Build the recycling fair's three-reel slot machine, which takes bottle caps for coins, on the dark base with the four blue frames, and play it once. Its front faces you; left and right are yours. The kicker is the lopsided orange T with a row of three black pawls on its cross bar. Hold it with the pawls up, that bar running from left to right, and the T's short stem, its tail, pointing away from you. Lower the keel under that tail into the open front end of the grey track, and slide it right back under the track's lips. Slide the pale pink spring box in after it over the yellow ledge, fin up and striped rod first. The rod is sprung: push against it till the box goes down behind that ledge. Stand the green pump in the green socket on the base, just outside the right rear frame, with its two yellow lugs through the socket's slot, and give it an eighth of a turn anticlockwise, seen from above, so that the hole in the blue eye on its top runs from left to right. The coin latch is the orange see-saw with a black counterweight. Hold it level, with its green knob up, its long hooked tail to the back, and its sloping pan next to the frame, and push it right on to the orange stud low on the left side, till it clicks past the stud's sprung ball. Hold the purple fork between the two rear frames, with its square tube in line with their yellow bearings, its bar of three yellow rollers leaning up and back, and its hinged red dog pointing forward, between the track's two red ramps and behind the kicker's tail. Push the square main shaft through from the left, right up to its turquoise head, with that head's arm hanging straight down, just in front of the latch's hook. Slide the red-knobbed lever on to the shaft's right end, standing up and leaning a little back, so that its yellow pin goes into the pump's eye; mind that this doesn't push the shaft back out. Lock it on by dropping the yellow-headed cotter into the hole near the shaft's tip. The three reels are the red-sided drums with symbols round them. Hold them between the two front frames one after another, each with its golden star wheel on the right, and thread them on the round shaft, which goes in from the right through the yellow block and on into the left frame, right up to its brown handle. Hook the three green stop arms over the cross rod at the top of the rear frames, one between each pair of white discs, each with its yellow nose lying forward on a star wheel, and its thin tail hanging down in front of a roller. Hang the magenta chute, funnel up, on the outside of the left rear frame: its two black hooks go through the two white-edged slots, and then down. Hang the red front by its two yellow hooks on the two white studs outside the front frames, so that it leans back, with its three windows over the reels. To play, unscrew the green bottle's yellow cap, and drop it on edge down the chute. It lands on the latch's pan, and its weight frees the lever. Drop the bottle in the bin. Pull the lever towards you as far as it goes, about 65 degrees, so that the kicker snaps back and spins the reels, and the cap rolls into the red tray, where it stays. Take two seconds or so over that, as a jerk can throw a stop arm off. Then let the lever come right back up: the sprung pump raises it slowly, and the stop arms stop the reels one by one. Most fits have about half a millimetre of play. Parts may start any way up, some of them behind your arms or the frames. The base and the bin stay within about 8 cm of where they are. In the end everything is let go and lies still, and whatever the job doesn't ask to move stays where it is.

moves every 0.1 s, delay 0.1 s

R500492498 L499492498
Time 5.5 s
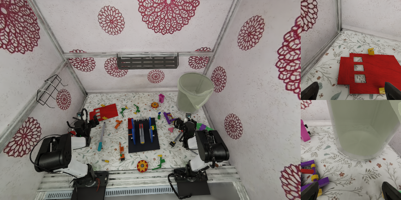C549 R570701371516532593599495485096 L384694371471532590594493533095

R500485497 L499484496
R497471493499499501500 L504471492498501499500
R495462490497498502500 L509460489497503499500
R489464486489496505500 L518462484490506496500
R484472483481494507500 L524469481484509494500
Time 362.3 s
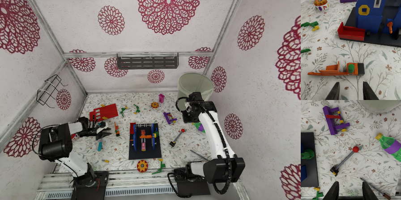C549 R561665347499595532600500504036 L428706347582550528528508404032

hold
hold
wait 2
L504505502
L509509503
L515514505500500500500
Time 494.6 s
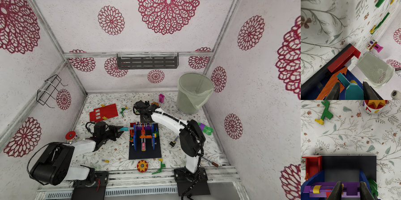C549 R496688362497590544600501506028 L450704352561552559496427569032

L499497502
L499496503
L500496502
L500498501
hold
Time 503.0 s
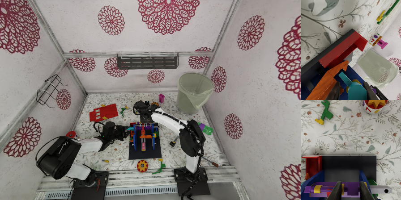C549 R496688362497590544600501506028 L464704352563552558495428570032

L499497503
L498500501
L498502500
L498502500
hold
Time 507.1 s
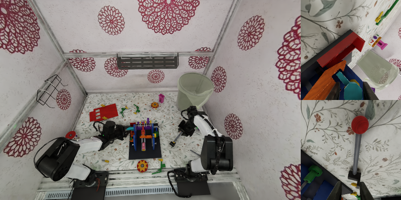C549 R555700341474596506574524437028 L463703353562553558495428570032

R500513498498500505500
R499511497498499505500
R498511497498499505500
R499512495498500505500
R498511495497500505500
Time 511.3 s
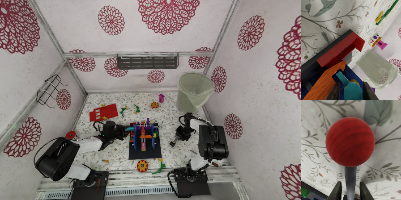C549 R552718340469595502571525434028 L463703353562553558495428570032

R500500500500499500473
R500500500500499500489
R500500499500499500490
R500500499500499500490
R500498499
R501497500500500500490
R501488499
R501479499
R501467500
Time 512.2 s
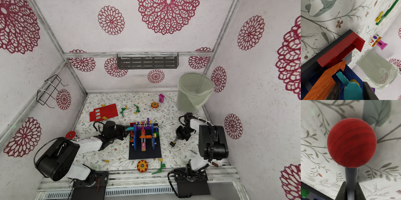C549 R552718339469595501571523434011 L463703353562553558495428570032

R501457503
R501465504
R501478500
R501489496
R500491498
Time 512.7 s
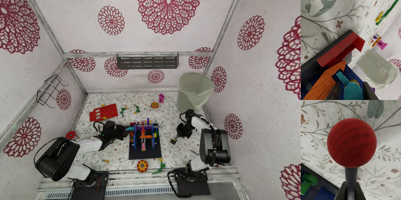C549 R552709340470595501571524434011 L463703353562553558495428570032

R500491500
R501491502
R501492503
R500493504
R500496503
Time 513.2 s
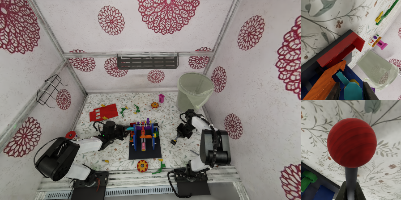C549 R552708340470595502571524434011 L463703353562553558495428570032

R500498502
hold
hold
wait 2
R497490502503498499490
R495479504506495498490
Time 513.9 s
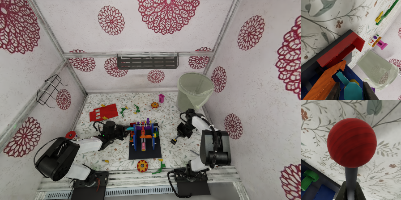C549 R552707340470595502572524435011 L463703353562553558495428570032

R492463507512491496490
R489452509516488494490
R488452508517486493490
R489456508517486492490
R491465508516486492490
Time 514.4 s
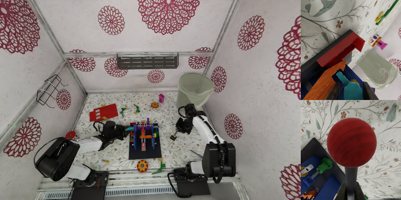C549 R548690344472594517580533450011 L463703353562553558495428570032

R491470510517486491490
R491473513518486491490
R490474515520487491490
R490476519522487491490
R489477523525487492490
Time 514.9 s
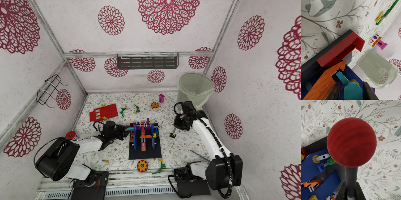C549 R543680344475592530590534473011 L463703353562553558495428570032

R489479526526488492490
R488481526527488492490
R488486525527488492490
R488488526527489493490
R487489528528489493490
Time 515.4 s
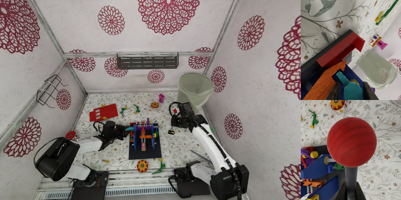C549 R538674348474583549595531499011 L463703353562553558495428570032

R486489530529490494490
R485493530531490494490
R484495531532491495490
R484499531533491496490
R484499532533492497490
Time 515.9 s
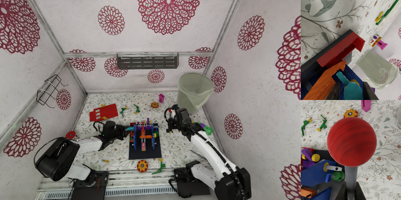C549 R533679352470570565595520523011 L463703353562553558495428570032

R486498531531494499490
R486494529530495500490
R489486526525497501490
R491486523521498502490
R492487520519499503490
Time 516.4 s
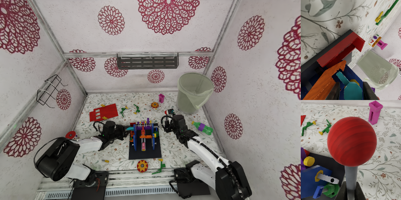C549 R529685357465557575593511535011 L463703353562553558495428570032

R494490516516500503490
R494493512513501502490
R493491511511501503490
R493492511510502503490
R494496510509502503490
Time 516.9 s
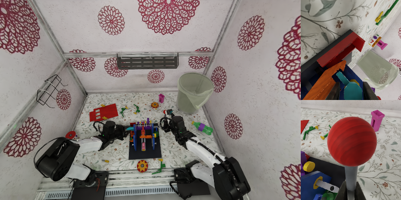C549 R527686359464552578592509537011 L463703353562553558495428570032

R494498509508502503490
R495496508508503503490
R497493508508503503490
R498490508508503504490
R500490508508503504490
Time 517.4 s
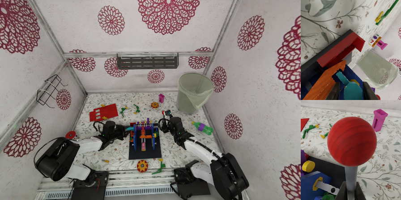C549 R526689359464551578592508538011 L463703353562553558495428570032

R500491508507503504490
R500492507507503504490
R499491507506502504490
R498489506506502503490
R497488506505501503490
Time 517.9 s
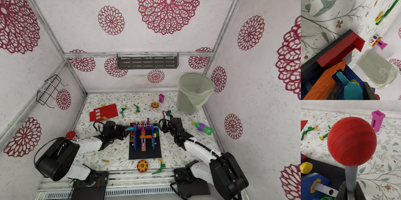C549 R526689360465549580593508536011 L463703353562553558495428570032

R498491504504500502490
R499494503
R500497501
hold
hold
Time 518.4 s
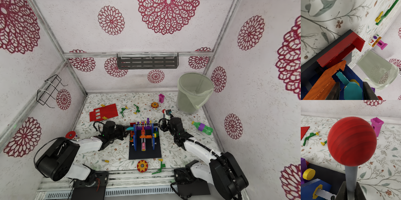C549 R525686361464545582593509536011 L463703353562553558495428570032

hold
R499501500499500500490
R498501500499501499490
R498501500498503499490
R499501500498506498490
R500500501497507498490
R501499502497508497490
R502497504497509497490
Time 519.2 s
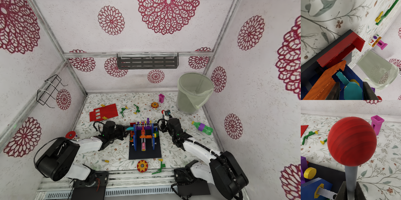C549 R524687360467546582594508534011 L463703353562553558495428570032

R502497503497510497490
R503498503497508498490
R504499502498506498490
R505499502498505499490
R503498502499503499490
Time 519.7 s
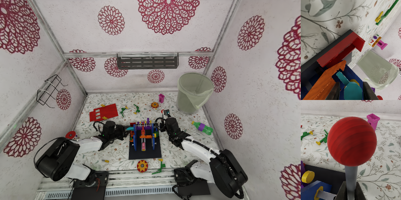C549 R524687360473549583596507527011 L463703353562553558495428570032

R502497502
R501497502
R501498501
hold
hold
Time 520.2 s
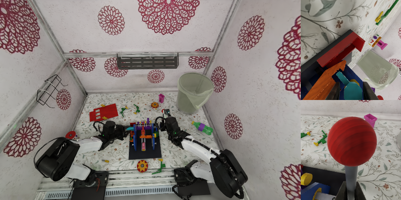C549 R524686361475549583597506525011 L463703353562553558495428570032

hold
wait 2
R498499501
R498498501501501500490
R498498501
hold
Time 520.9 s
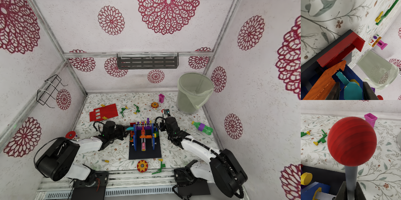C549 R524687361476550583597506525011 L463703353562553558495428570032

hold
hold
hold
hold
hold
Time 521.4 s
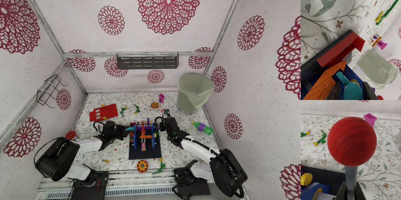C549 R524686361477550584597505524011 L463703353562553558495428570032

L500500500500500500468
L502500500500500500468
L502501500499500500482
L502501500499500500481
L502501500499500500481
L506501500
L508501500
L508501500
L506501501
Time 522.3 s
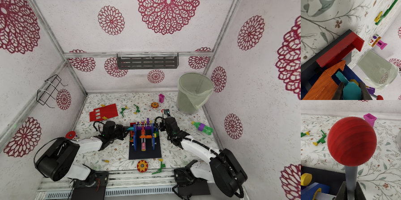C549 R524686361477550584597505524011 L463703353561553559496428569020

L505501501501500500490
L504501501502500499490
L504501500503500500490
L504501500505500500490
L504500501505500500490
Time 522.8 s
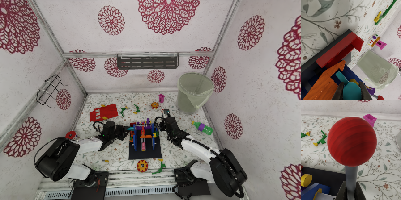C549 R524686361476549584597506524011 L463703353561552560496427568020

L504501501504501499490
L504501501
L505501500
L505501500
L505501500
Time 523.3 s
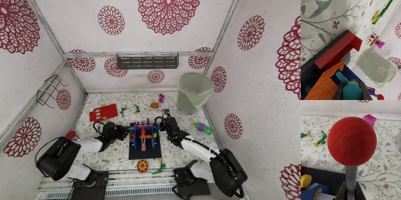C549 R524686361476549584597506524011 L463703353561550561496425566020

L505501500
L505500501
L505501501
L506501500
L506501500
L505501500
L505501501
L505501500
L505501500
L505501500
R500501499500501499490 L505501500
R501501499499503498490 L506501500
R501501499499503499490 L506501500
R502501500 L506501501
R504504499 L506501501
R503505498 L505501500
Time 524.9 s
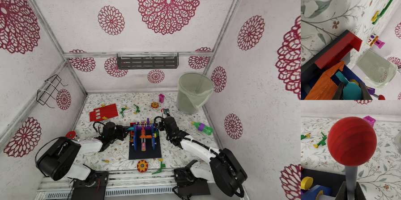C549 R523685361478548585597505523011 L463703353561550562496425566020

R503505498 L505501500
R503505498 L505500501
R502504498 L505501500
R501503499 L505501500
R501502499 L506501500
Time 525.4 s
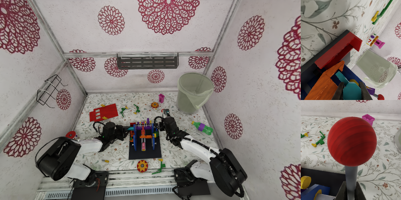C549 R524686361479549584598505521011 L463703353561550562496425566020

L506501501
L506501500
L505501500
R500499501501499500490 L505501500
R500499501501498501490 L505501500
R497499501501497502490 L505501500
R492499499501497503490 L505501500
R492499500501497503490 L506501500
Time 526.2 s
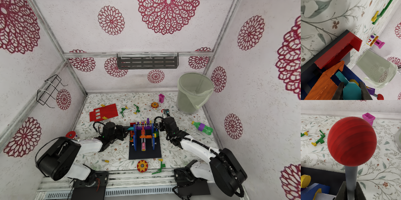C549 R524686361479550584597505522011 L463703353561550562496425566020

R491499500501497504490 L506501500
R491499500501498505490 L506501500
R490498500501498505490 L506501500
R489498500501498506490 L505501500
R489498500501498506490 L505501501
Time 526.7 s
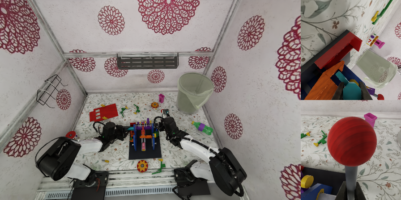C549 R523687361477550584597507522011 L463703353561550562496425566020

R489498500501498506490 L505501500
R489497500501498506490 L505501500
R490498500501497505490 L505501500
R490497500501497505490 L505501500
R490497500501497505490 L506501500
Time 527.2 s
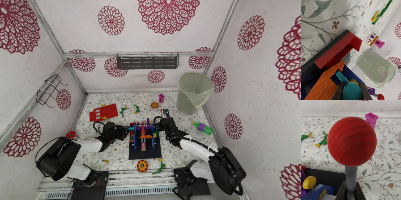C549 R522687361477549584597509522011 L463703353561550562496425566020

R491497500501497504490 L506501500
R491497500501498504490 L506501500
R491497500501498504490 L506501501
R491497500501498504490 L505501500
R491497500501497504490 L505501500
R491497500501497504490 L505501500
R490495501499493509490 L505501500
R490493502497490514490 L505501500
R488494502497489514490 L505501500
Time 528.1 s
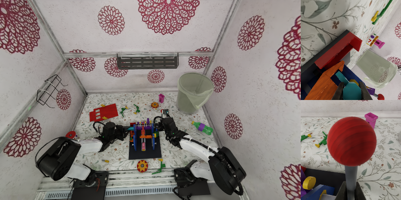C549 R522687361475550583597511522011 L463703353561550562496425566020

R486493500497489511490 L505501500
R483492498500490507490 L505501500
R481491498502492503490 L505501500
R480491496504493501490 L505500500
R479490495506495500490 L505501500
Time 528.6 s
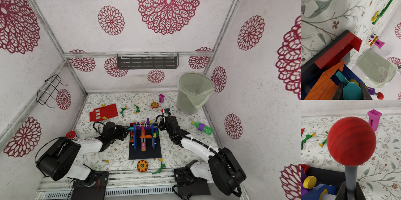C549 R522687361471551581596514525011 L463703353561550562495425566020

R480490495508496502490 L505501500
R482490495508497504490 L505500501
R484491495507497508490 L505501500
R486491496506497511490 L505501500
R488492497503498514490 L506501500
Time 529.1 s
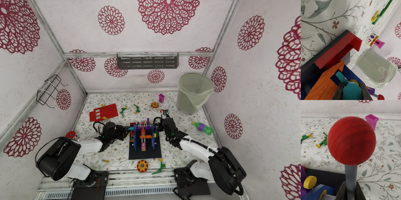C549 R522686361476547585597508523011 L463703353561550562496425566020

R490492499501498515490 L506501500
R489493500499497513490 L505500501
R488493502497497512490 L505501500
R484493502495495509490 L505501500
R481493503494494506490 L504501500
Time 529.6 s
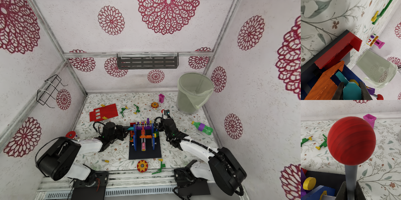C549 R522687361477547585597513520011 L463703353561550562495425566020

R479493503495492504490 L504501500
R478493502496491503490 L504501500
R479493501498491504490 L505501500
R479492501499492505490 L506501500
R480492501499492506490 L507501500
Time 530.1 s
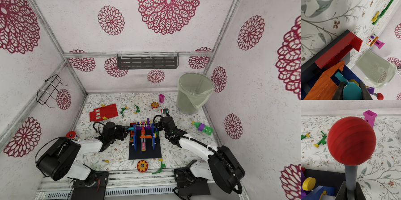C549 R522687361479552583598510519011 L463703353561550562494425566020

R480492500500492506490 L507500501
R480492500500492506490 L507501501
R480492500500492506490 L507501500
R480492500500492506490 L507501500
R480492500500492506490 L507501500
R483492501499491509490 L506501501
R486493501499491512490 L506501500
R488493501498490515490 L507501500
R489494500498490517490 L506501501
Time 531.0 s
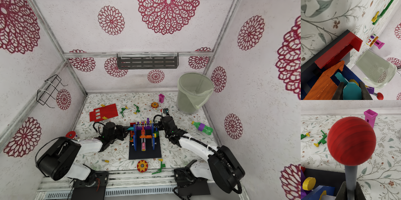C549 R522687362477553582597511520011 L463703353561550562494425566020

R488493500499491516490 L507501500
R486493499499493513490 L507501500
R484493499499495511490 L506501500
R484492499500496508490 L506500501
R483491498502496506490 L506501500
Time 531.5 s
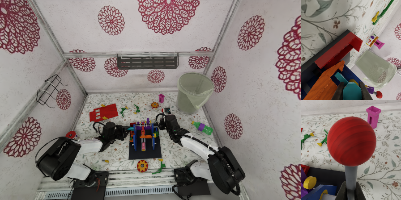C549 R523687362472554579596518522011 L463703353561550562494425566020

R482491497504496504490 L507501500
R481490496506495503490 L507501500
R481490495508494504490 L506501501
R481490494509492505490 L506501500
R483489495509490508490 L506501500
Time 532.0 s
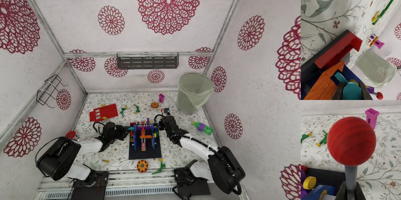C549 R522687362475552582597513521011 L463703353561550562494425566020

R485490495508489511490 L506501500
R486491496505488512490 L506501500
R488492497502488512490 L506501500
R487492499499489510490 L506501500
R486492500498490508490 L506501500
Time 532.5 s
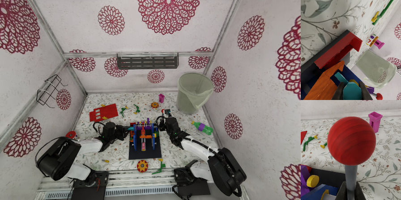C549 R522687361468547582595518526011 L463703353561550562494425566020

R483493500496491505490 L505501500
R481493501495492502490 L505501500
R480493501495494500490 L505501500
R479493501496495499490 L504501500
R480492500498495501490 L504501500
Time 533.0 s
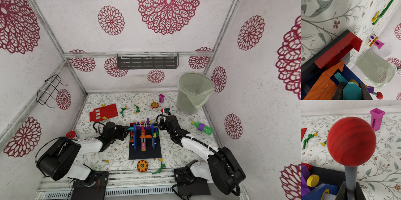C549 R522687362469552579595517526011 L463703353561550562494425566020

R481492500499495503490 L504501500
R482492500499494505490 L505501500
R482492500500494506490 L505501500
R482492500500494506490 L506501500
R482492500500494506490 L506501500
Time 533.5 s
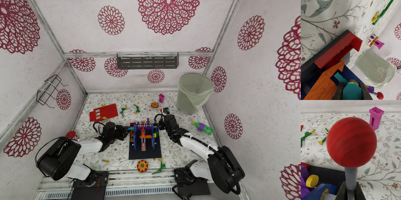C549 R521687362471554579596514525011 L463703353561550562494425566020

R482492500500494506490 L506501500
R482492500500494506490 L506501500
R484492498503500506490 L506501500
R485491497506507505490 L506501500
R486491498505506506490 L506501500
R488492500503502508490 L506501500
R486492500502498507490 L506501500
R483492500504497505490 L506501500
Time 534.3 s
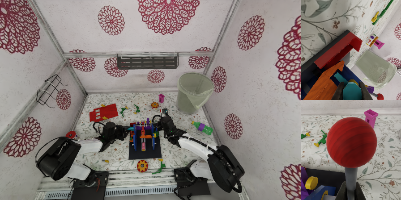C549 R521687361479553582598510519011 L463703353561550562494425566020

R482491499506498503490 L506501500
R481491498508498502490 L506501500
R483491497508499503490 L506501500
R484491497509499505490 L507501500
R486491497508499509490 L507501500
